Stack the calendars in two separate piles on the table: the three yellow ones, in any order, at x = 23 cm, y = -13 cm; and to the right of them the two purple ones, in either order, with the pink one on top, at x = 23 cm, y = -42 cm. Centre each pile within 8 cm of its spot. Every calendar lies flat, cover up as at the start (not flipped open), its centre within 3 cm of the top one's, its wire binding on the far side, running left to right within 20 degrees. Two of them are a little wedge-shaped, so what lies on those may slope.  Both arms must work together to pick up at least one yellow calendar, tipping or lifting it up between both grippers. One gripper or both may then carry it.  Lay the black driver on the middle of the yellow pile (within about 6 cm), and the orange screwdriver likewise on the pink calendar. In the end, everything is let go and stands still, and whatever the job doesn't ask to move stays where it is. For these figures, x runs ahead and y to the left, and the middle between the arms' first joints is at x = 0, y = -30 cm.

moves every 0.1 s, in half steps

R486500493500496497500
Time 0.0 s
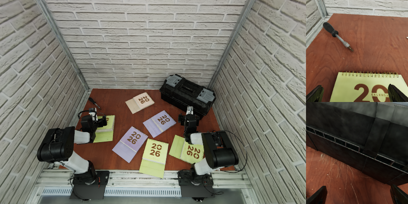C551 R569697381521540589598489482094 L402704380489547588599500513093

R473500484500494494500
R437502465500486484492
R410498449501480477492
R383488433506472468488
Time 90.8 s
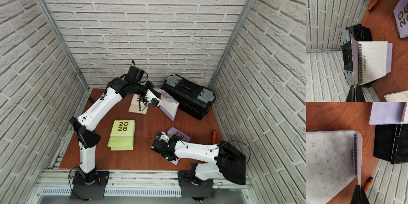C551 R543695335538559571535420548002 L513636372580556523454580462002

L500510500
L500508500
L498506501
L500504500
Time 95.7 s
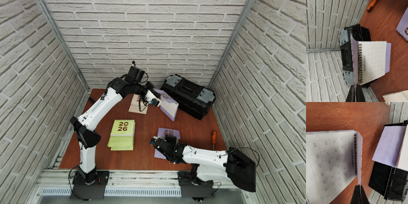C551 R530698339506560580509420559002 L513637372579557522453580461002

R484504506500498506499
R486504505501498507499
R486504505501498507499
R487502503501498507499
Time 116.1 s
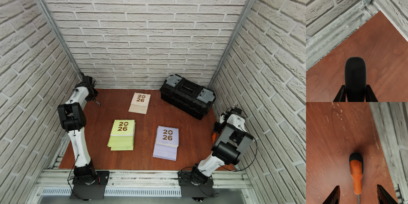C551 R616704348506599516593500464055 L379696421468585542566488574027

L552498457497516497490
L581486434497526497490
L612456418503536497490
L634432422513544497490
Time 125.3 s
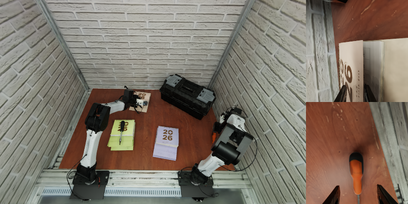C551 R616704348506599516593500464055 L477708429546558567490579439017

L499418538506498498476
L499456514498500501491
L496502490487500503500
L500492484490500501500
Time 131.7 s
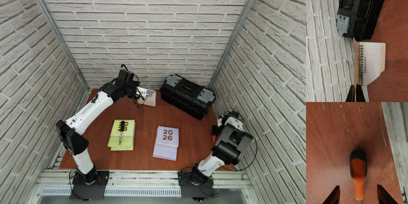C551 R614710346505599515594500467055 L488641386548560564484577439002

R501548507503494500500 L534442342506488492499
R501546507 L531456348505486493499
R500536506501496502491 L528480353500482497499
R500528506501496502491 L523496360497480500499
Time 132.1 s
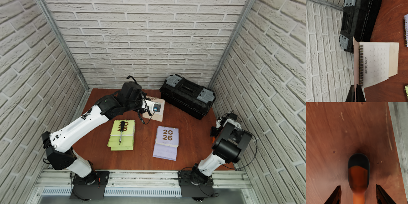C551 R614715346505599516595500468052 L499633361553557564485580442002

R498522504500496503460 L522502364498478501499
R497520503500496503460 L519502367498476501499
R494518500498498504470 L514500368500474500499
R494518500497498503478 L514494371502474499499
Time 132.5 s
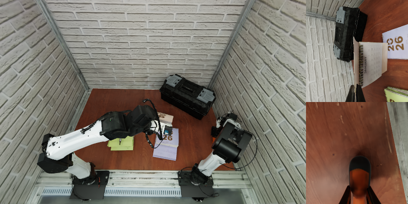C551 R615715347506598517595500468024 L509635334553559561482578440002

R493518498497498503478 L517486376503472497499
R495518497498498504478 L523484381506472498499
R496504495 L528496383506472500499
R495490497 L525506385505472503499
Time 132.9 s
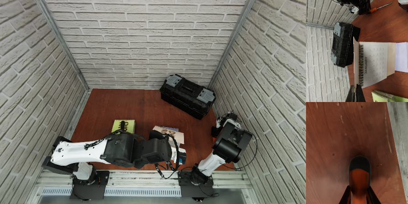C551 R615715347506598517595500468024 L520632303555559559484577438002

R487452498 L510538451508472503499
R479414497 L498564513511472504499
R456388499 L485574583512474505499
R436374503 L490558616513478499499
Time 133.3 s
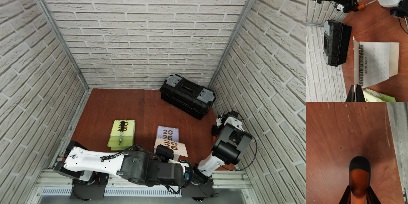C551 R611707347504599516595501470024 L524647300546563563482576437002

R432396498 L501522635512484489499
R443426489 L509506638509492486499
R468458485496508501490 L518524641509498489499
R487470488497508500490 L523546642509500492499
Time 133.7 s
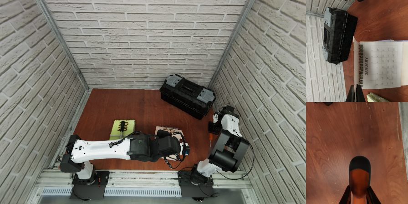C551 R603699347502599516596502472024 L525653319544561566488577437002

R499470496502506496490 L523574629510502494499
R503470500503504495490 L526590615510502494499
R504470502505504493490 L526616581506502495499
R505470503505504493490 L526636554
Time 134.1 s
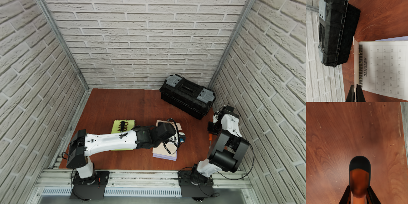C551 R602699346502599514595502470024 L527667338544560567489578438002

R505472503505502493490 L519630528
R505480503 L515620511500502497499
R501492502 L510590505
L505568506
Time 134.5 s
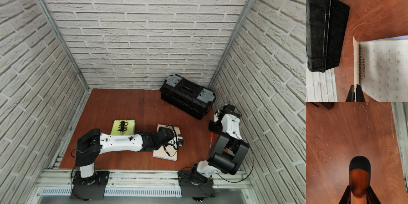C551 R603695346505599516595501469024 L529687341545560566488577438002

L501548504
L498540504
L494532505
L493526504
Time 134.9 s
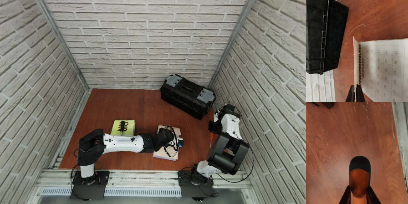C551 R603695346505599516595501469024 L530689341547559566489578438002

L490526504
L490526504
L489526502
L489528502
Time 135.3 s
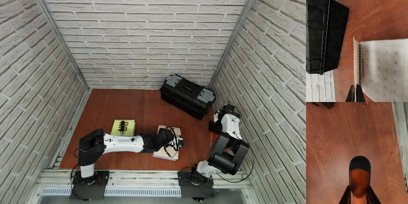C551 R603695346505599516595501469024 L530690341547558566490578439002

L489524502
L489520502
L489512502
L489510502
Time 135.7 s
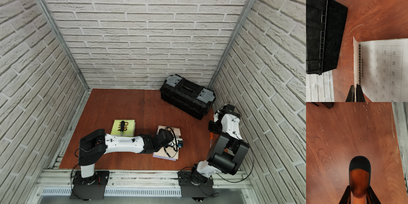C551 R603695346505599516595501469024 L530691341547558566490578439002

L490510501
L492508499
L492508499
L493508501
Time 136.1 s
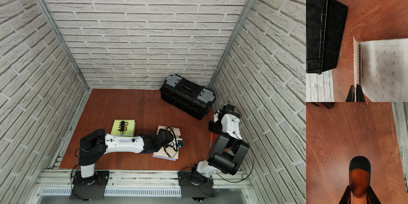C551 R603695346505599516595500469024 L530692341547558567491578438002

L493508501
L494508500
L494506500
L496506498
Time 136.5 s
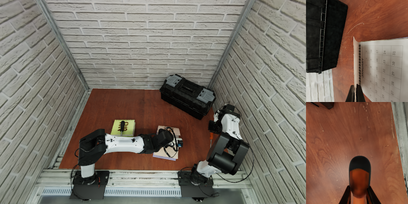C551 R603695346505599516595500469024 L529692342546558567491578438002

L496506498
L499506498
L499504498
L499504498
L499504498
L499504498
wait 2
R486500499 L499504498498502501514
R470500499 L499504498498502501507
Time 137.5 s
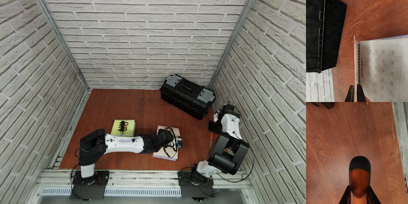C551 R602695347505599516595500470024 L528693341545560567489578438007

R429502498498496501490 L502504499500502500517
R394504492498496501490 L510492499500502494510
R358502486497494503490 L517494485502500490518
R341500485497498503490 L518506469502498490510
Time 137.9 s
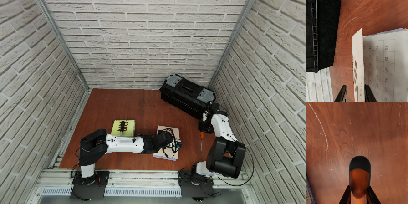C551 R583696348503599516598501479024 L527695340543562566487577437027

R335504482496502501490 L514518443502496490506
R337508478494506502490 L508524418502494493500
R341508477493510501490 L481486426502490490500
R347508480494512500490 L457444448499486487500
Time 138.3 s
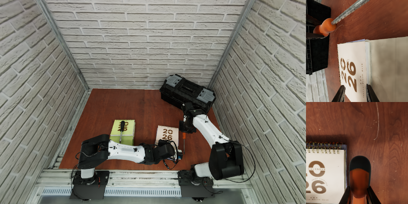C551 R553697347500599514599502489024 L527701327543563564484576436029

R355514486493512498490 L397428489494468481500
R363516495496512498490 L358412520491452471500
R412528500500514497490 L331424534485444468500
R454538503503516497490 L320446541482440470500
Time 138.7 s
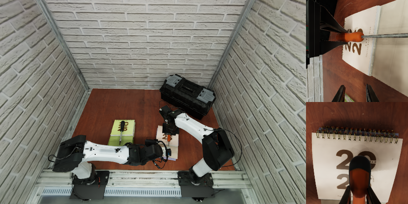C551 R530701345499599511600502491024 L506692327536564568504572431029

R493532504503516497490 L318462538481440472500
R508528503503512497490 L318468532480440475500
R513522499502508496514 L320468528480442475500
R511516498502506496500 L320470525479444473500
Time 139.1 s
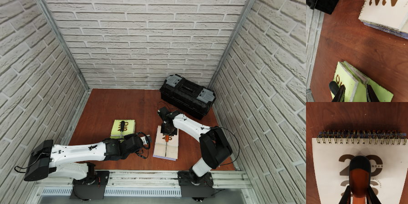C551 R529703346499599512599502487024 L480688332524566571530564430029

R511514498500504494516 L319476521478446474500
R514512495499504496500 L319482515476450476500
R515510492498504494508 L324486511473452478500
R515508492498502494506 L328490507473456478500
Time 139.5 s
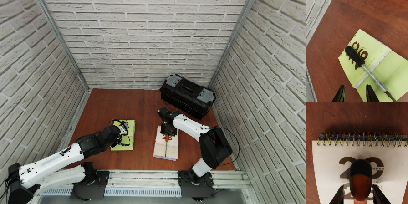C551 R529704346499599513599503485044 L446683339508571570565550442029

R513492494498502494514 L341492504473462481500
R512476495496502495511 L352492502473470481500
R533430492497502497506 L378486501477480480500
R552386492 L402470506486488481500
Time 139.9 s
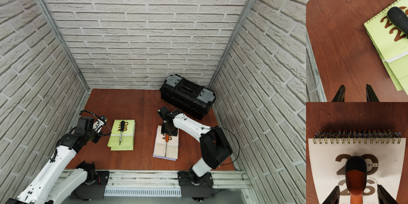C551 R531701346501599511599500484056 L416684340493581559585536461029

R599382482 L445464511495500483500
R635396466 L471466512499508487500
R645430450495492497500 L498472510503514492500
R631450446489488496500 L508470509509514495500
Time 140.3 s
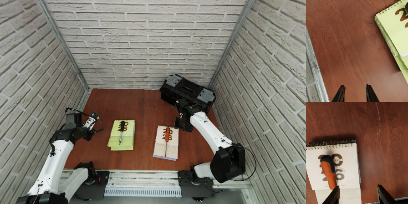C551 R552684345502599516597502477056 L408683341496585553588527462029

R587468453489482499500 L512468508511512498500
R556478461490482501500 L511468509511508498500
R522484473494482502500 L508468509510506499500
R504484483498484504500 L506466510511506501500
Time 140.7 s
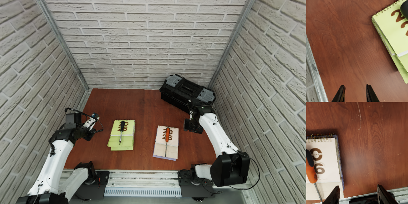C551 R562682341504599511598498481056 L409683341498585553588527460029

R496486490501488504500 L505470509511504501500
R496486493501492504500 L502480506507504499500
R498486494503496503500 L501492502
R496486495503496503500
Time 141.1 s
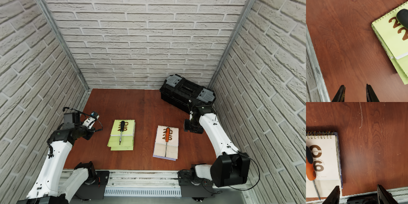C551 R562682340503599511599498484056 L410679342500582557587528459029

R496486495
R497490500
R499494498
R500500500
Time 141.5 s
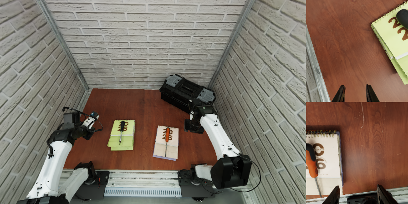C551 R562681340502599512599500485056 L410679342500582557587528459029

hold
hold
hold
hold
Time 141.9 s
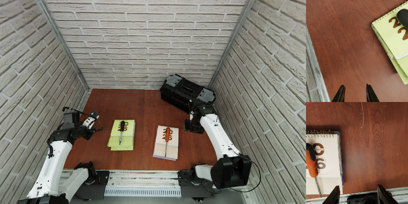C551 R562681340502599512599500485056 L410679342500582557587528459029

hold
hold
hold
hold
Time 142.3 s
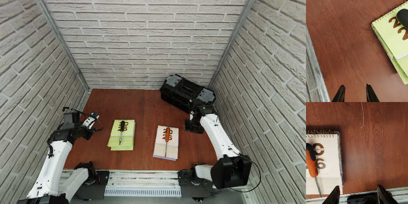C551 R562681340502599512599500485056 L410679342500582557587528459029

hold
hold
hold
hold
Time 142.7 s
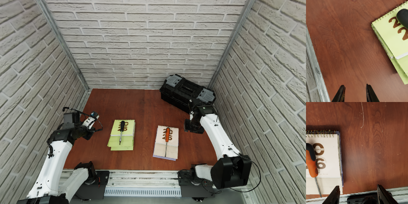C551 R562681340502599512599500485056 L410679342500582557587528459029

done
